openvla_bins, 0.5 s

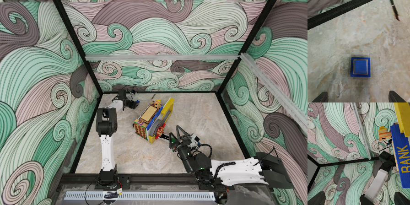R 110 153 648, -35 -80 49, -27 58 77, 85. L -176 5 1091, 37 2 93, 86 38 -35, 74. Camera 876, -1 -65 -76

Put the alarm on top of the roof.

128 128 128 128 128 128 227 128 128 129 129 128 128 199
